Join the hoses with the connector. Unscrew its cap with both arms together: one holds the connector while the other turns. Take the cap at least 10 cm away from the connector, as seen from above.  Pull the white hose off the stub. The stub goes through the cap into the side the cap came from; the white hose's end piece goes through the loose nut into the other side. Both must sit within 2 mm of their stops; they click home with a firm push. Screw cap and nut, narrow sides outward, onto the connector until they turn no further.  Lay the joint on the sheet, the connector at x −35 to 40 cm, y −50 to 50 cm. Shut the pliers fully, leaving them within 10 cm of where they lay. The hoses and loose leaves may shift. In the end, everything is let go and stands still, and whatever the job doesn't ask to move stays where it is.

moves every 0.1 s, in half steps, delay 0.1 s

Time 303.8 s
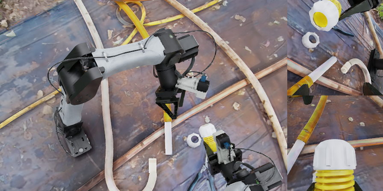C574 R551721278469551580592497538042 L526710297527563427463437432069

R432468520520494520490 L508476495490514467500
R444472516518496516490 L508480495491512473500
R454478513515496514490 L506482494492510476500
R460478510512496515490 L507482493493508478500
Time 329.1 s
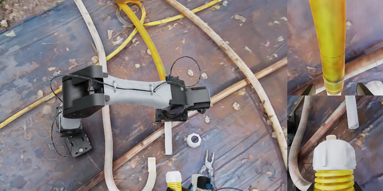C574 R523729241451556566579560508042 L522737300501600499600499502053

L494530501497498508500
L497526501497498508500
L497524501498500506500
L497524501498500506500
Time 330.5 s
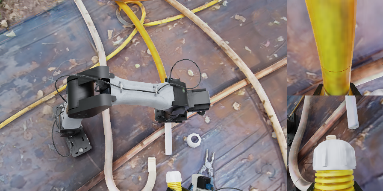C574 R523729241451556566579560508042 L521741300498600499600502502031

L500500500499498502476
L500500500500498500476
L501500498500498500476
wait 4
L498486499493498500490
L497470498488500500490
R501500510 L499452494482500498490
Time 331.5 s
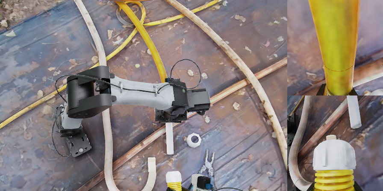C574 R523729241451556566579560508042 L521740300497600499600503502025

R500500519 L500436493476500496490
R501500517 L505444496478500493490
R499498523 L506444494480500490490
R500496526 L503442495480500490490
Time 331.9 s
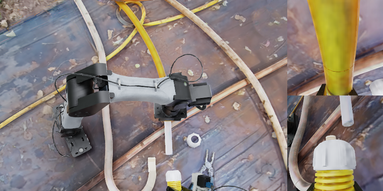C574 R522729242450557566579561507042 L519736299494599490600506501025

R499496528 L503436495480498490490
R501494524 L506436494482498488490
R501492520507502497490 L508444495487498487490
R502492523507502497490 L508452495490498486490
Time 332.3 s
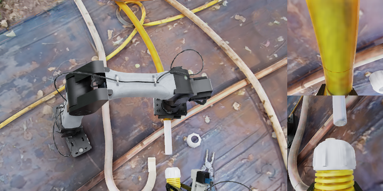C574 R522730244450557565578562506042 L519732299493598484600507500025

R503492525505500496490 L508458495492498487490
R502490530505500496490 L508460495493498488490
R502490530505500496490 L506460494493498488490
R503490528505502496490 L506460494493498488490
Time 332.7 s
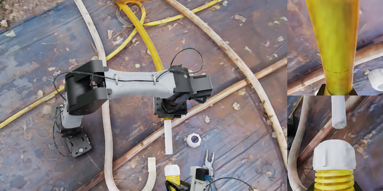C574 R522730247449557565578562507042 L519731299493598482600507500025

R505490522507502497490 L508466495495498490490
R504490517507502497490 L508476495495500492490
R503490514507502497490 L508488495
R504492512505500496490 L505494496
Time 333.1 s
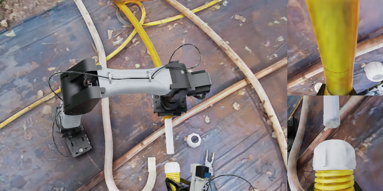C574 R522730248450557565578562506042 L519727299497598480600504502025

R504492512506500494490 L505496496
R504492512506500494490 L504496498
R502492511505500496490 L503498499
R500494507
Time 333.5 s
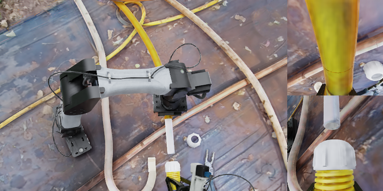C574 R522729249451557566579561507042 L519727299497598479600503502025

R502498504
hold
hold
hold
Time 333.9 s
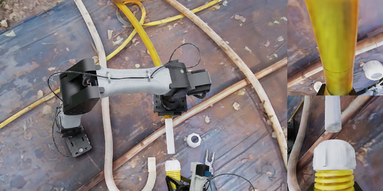C574 R522729250451556567579561507042 L519727299498598479600503502025

hold
R501498506
R500498512503500499490
R500496512
R498496513
R500496514
R497496515
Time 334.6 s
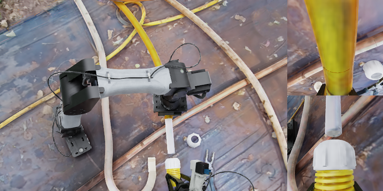C574 R522728251451556567580560509042 L519727299498598479600503502025

R499498509
R499498504
hold
hold
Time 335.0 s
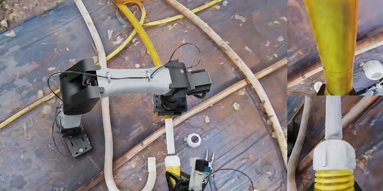C574 R522728253451556567579560508042 L519727299498598479600503502025

hold
R499498504
R498496506
R499496509
R500496512
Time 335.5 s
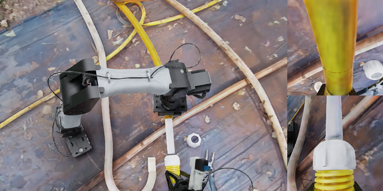C574 R522728254451556567580560508042 L519727299498598479600503502025

R498498513
R499498516
R499498516
R498498518
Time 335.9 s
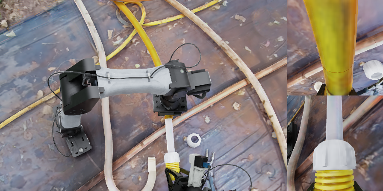C574 R522728256451556567580559509042 L519727299498598479600502501025

R500498512
R500496512
R500498514
R501498513
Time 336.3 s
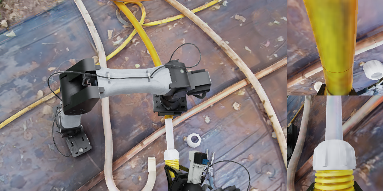C574 R521728258451556567580560508042 L519727299498598479600502501025

R499496509
R500494507
R500494507
R500496507
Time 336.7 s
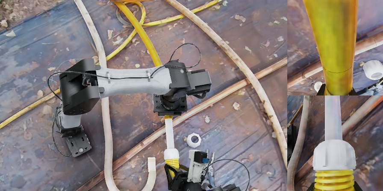C574 R521728259451556567579560507042 L519727299498598479600502501025

R500496507
R500494507
R500494507
R500494507
R501494506
R500486514511502502490 L502498475491502499490
R501478524516502501490 L504494450479504499490
R500468536522502503490 L504490428471506498490
R499458545530502505490 L506486406462508497490
R498446554536504507490 L506482387453510496490
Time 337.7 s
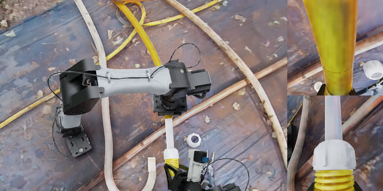C574 R521728259451557566579561507042 L519727299498598479600502501025

R499436564543504507490 L505476367443512496490
R500430569546506513490 L506476370443512496490
R501422575551506521490 L505476372446512496490
R504416581554508528490 L505476372446512496490
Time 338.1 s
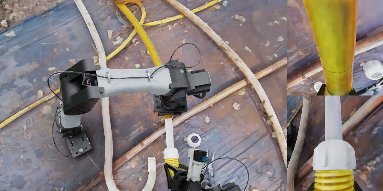C574 R521728260451556566579561507042 L519726299498598479600502501025

R509418582554508530490 L505478372446512496490
R504420581557506508490 L505478372444512497490
R503418580562504485490 L505478372444512497490
R499434561547502490490 L505486396456508498490
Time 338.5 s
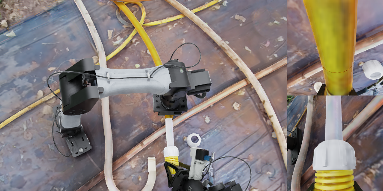C574 R522728261450554567577563507042 L520726300499598480600501501025

R489450538529502507490 L498496418466506502490
R489472524520502513490 L495500442477504502490
R492486512512502508490 L495504463486502503490
R493496503506500506490 L494506480492500505490
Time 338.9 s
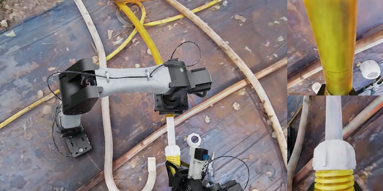C574 R522727261453557567581558508042 L521726300500598481600500501025

R494498501505500508490 L494506480492500505490
R493502496501500506490 L493508493498498503490
R495508490497500505490 L492508502502498504490
R495512485495500504490 L491508511506498506490
R495516482492498505490 L489510517508496505490
R494518480491498503490 L490510522511496505490
R495522475489498502490 L489510528513496506490
R494524472486498503490 L487510532516494508490
R494524472486498503490 L487510532516496508490
R492526471484498502490 L490510534517496506490
R494528470484496502490 L488510537519494508490
R491528470483496504490 L488510537519494508490
R492528471484496502490 L488510537517494506490
R494528470484496502490 L488510537517494506490
R492528471484496502490 L488510537519494508490
R492528471484496502490 L488510537519494508490
R492528471484496502490 L488510537519494508490
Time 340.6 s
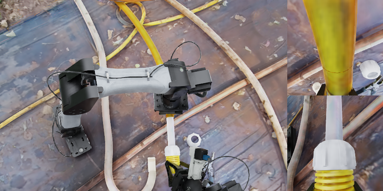C574 R522727261452556568581559508042 L520726300500598481600500501025

R494526472484496502490 L489510536517496506490
R494526472484498502490 L489510536517496506490
R496528473486498500490 L489510536517496506490
R496528473486498500490 L489510536517496506490
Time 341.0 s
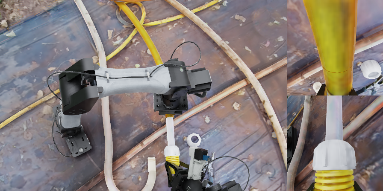C574 R522727261452556567580559508042 L520726300499598480600501501025

R496528473486496500490 L489510536517496506490
R496528473486496500490 L489510536517494506490
R497528475486496500490 L490510537517494506490
R496516488493498500490 L491510521514496504540
R496504502501498503490 L494510506509498501540
R498502503 L496510481506498494532
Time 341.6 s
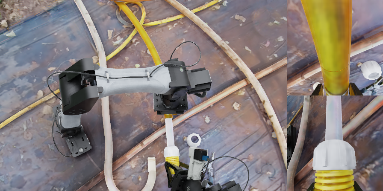C574 R521728260452557566580559508042 L520726300500598481600501502048

R501498506 L496510452502500487500
R504500505 L496510433505500477500
R504500505 L495510423509498472500
R504498505 L491512422512494470500
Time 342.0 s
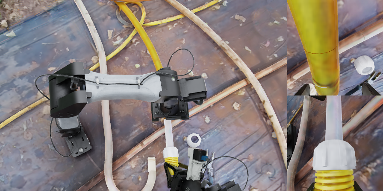C574 R521728260451557566580560507042 L522726294514598484599486503066

R504498505 L489516429516490472500
R504498505 L488520437518488476500
R504496505 L490522446519486479500
R504496505 L488522471517488489500
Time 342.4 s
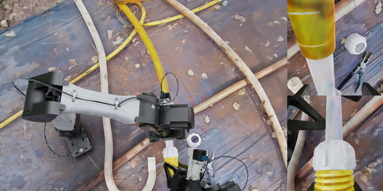C574 R521728260451557566579560508042 L523725279535593487594465504066

R504494505 L488522478515490495500
R504494505 L494520480514492497500
R504494505 L496518473514494497500
R504496505 L494518484513494499500
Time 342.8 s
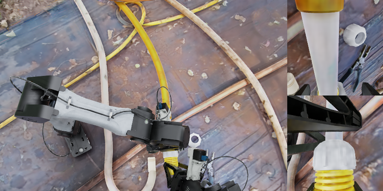C574 R521728260450557566579560508042 L523726273540591492591460506066

R504494505 L494518484509496501500
R504494505 L494518477
R504494505 L495520471
R502494504 L495520463
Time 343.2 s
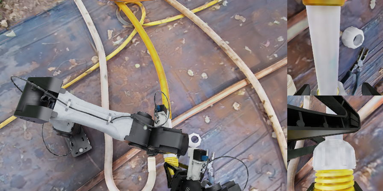C574 R521728260450557566579560508042 L523726273542591499590458507066

R502494504 L496520459498506503500
R502496504 L497522453497508505500
R502496504 L497522450494508506500
R502496504 L497522450491510506500
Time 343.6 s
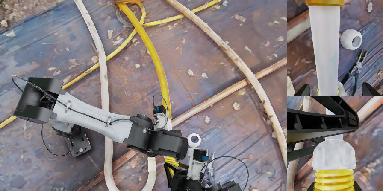C574 R521728260451557566579560508042 L523726273543590503590456508066

R502494504 L497522450490510508500
R502494504 L497522450490512508500
R502496504 L497522450490512508500
R502496504 L497522450488512507500
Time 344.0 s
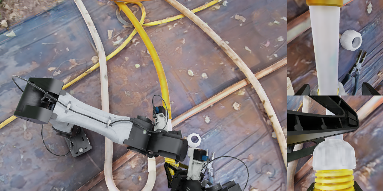C574 R521728260451557566580560508042 L523726273544590505590456508066

R501496503 L497522450488512507500
R501496503 L497522450488512507500
R501496503 L495522449488512507500
R501496503 L495522449488512507460
R501496503 L495522449490514508460
R492500502 L502518449488512504460
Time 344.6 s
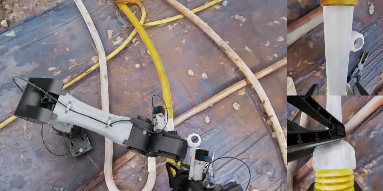C574 R523728260452557567581559507042 L522726274542590506590457508037

R486502500 L504518443485516505472
R486500503 L499520442484516506485
R486500503 L499520442484516506485
R486500503 L499520442484514506485
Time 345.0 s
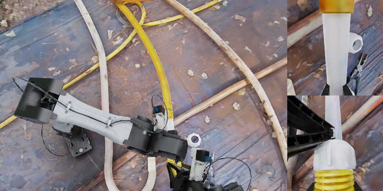C574 R523728260453557567581559507042 L523726274543590507590457508016

R486500503 L499520442484514506490
R486500503 L499520442484514506490
R486500503 L499520442484514506490
R486500503 L499520442484514506490
R486500503501498510490 L499518442485516497490
R486500503502498516490 L499518442486516489490
R486498503501498520490 L499516442488516482490
R485494505502498523490 L498512444490516479490
R485492505503500521490 L500508445491516477490
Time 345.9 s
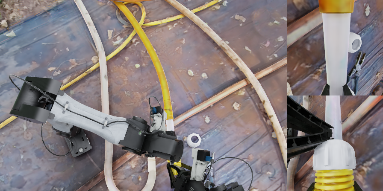C574 R523729260449556566577563507042 L523727274549587507586450507016

R485492505502500523490 L498508444491516477490
R484490506502500523490 L498506444491518477490
R484490506501500524490 L497506446491518477490
R484492506503500525490 L497506446492520476490
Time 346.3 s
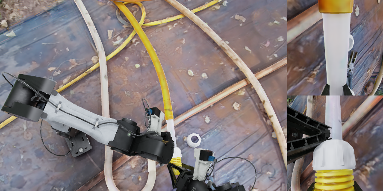C574 R523729260444551565572569506042 L523727274561578508578438506016

R482492505503500525490 L497504446494520477490
R482492505503500525490 L497504446495520478490
R482492505501500524490 L497504446495520478490
R482492505500500526490 L497504446495522478490
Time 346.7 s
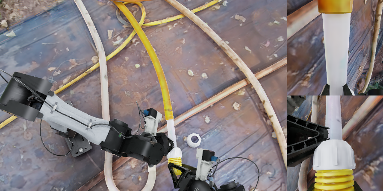C574 R523729260440546565565576507042 L523727274573568510568427505016

R481492507500500526490 L495504445495522478490
R481492507500500522490 L495504445494522487490
R480492506501500517490 L495504445494522494490
R481492507501500513490 L497502446494522498490
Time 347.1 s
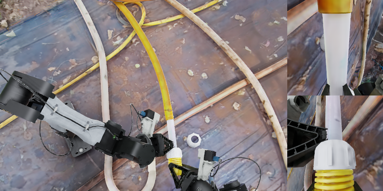C574 R523728259436542565559580507042 L523727274580559511559420504016

R481492507501500513490 L497504446493522500490
R481492507500502512490 L497504446493522500490
R481494507500500512490 L497504446492522502490
R481494507500500512490 L497504446492522502490
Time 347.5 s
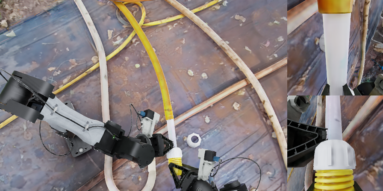C574 R523728260436541565559581507042 L523727274580559511559419503016

R481494507500500512490 L498504444490522501490
R481494507500500512490 L498504444490522501540
R482494505500500512490 L497504446492522502540
R482494505500500512490 L495510445491524503536
R484504499497496505490 L495512456495520504511
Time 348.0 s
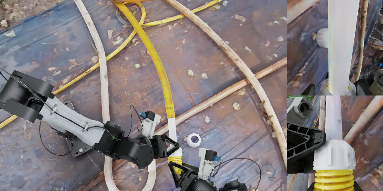C574 R523726261437537568556583507042 L523726270582558505557418503056

R482512491492492502490 L495512485502508504505
R481516485490490501490 L497512501505502503500
R481516485490490501490 L498512506506500502500
R483516486490490501490 L498510506506498502500
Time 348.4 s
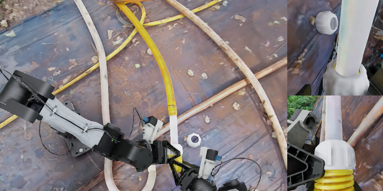C574 R523725262437535569555583508042 L523726266581558498558419502064

R487514487492492490490 L499508509505498508500
R490512489495494482490 L499504509503496514500
R494506491496496469490 L505498508501496520500
R499496494499498457490 L513488506496494524500
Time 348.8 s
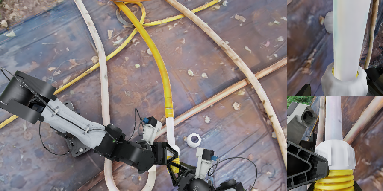C574 R521729261437539567558581508042 L521729266576565498565424499064

R501490496500500452490 L514486504491494528500
R499490494499502454490 L515488507489492531500
R499492494498502470490 L516490505491492532500
R499492494497502486490 L514492504490490534500
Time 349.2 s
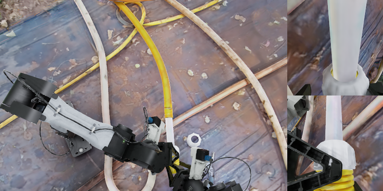C574 R521728261448552568577564509042 L521730265561579499579439498064

R503496495497502493490 L514492504490490534500
R505496496499500494490 L516490505490490534500
R505496496500500493490 L516488505490490520500
R505496496500500493490 L518488505492492505500
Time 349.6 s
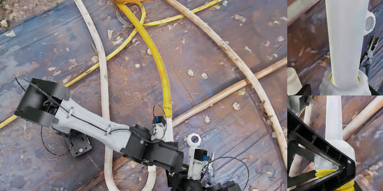C574 R521728261449554567577563508042 L521730265541591498591459500064

R505496496500500493490 L512488508494492498500
R504496498 L508490513498492499500
R502498497 L510490514498492499500
R502500497 L510490514499490497500
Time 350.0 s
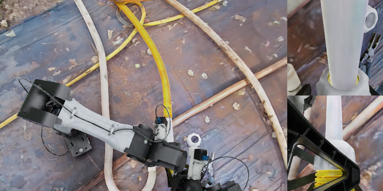C574 R521728261451555567579561508042 L521730264540592496592460501064

L510492511499492497500
R502502497 L505496508
L505496508
L501498506
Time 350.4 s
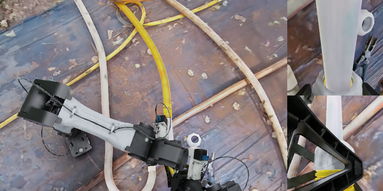C574 R521728261451555567579560508042 L522729265541591496591460504064

L501498503
hold
hold
hold
hold
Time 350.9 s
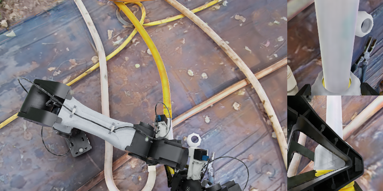C574 R521728261451555567579560508042 L523729266541591497591460505064

hold
hold
L500500500500500500460
L500500500500500500460
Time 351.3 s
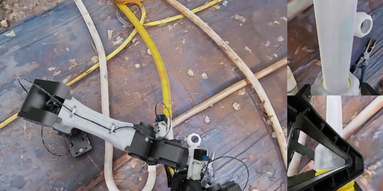C574 R521728261451555567579560508042 L523729266541591497591460505055

L501498498500500500460
L501498498500500500460
L501498498500500500460
hold
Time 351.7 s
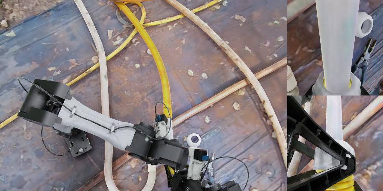C574 R521728261451555567579560508042 L522729266540591497591460505047

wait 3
R500500500498500506490 L502500501499500490490
R500500500500500512490 L502498501500502481490
R500500500499500516490 L499498502502502475490
R496498502499498523490 L497498505506500473490
R498498503501500524490 L497496505506500473490
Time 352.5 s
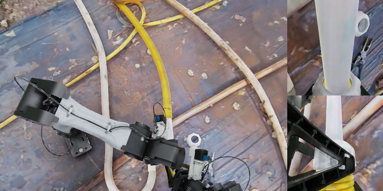C574 R521728260449555566578562509042 L523729266547588496588453506047

R500500500500500500490 L500500500500500500490
R500500500500500500490 L500500500500500500490
L504498498
L504500498
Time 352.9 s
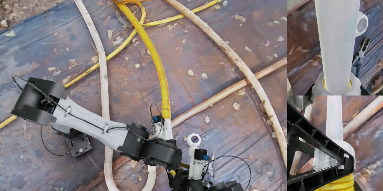C574 R521728260448555565578561511042 L523729266550587497587451508047

hold
R503502499500500500532
R503502499500500500532
R502502501500500500525
R502502501 L498504496
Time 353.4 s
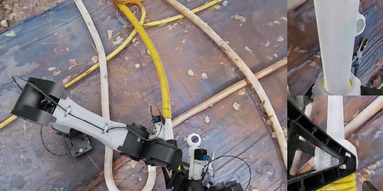C574 R521728260448555565579561512072 L524729266551586497586449508047

R501502498 L495506497
R500502500 L497506498
R510492488 L497504498
R520482477 L494504498
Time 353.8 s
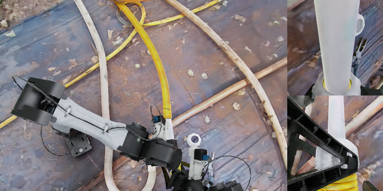C574 R521728260447555565578561512072 L524729266552586497585449508047

R535474468495498497500 L495504497
R546476466494492491500 L497502498
R542490475483484486500 L493500503498504499490
R538504486475480484500 L491500506499506497490
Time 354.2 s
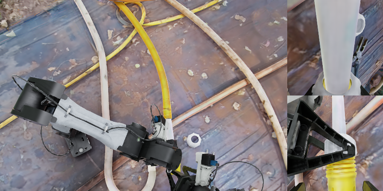C574 R526722256447555564577563510072 L524729266552586497585449508046

R529514500464476482500 L487498508499508494490
R522518510456476483500 L489490510499510490490
R521520516450478482500 L487488516500510488490
R524518518448482478500 L484490521500512488490
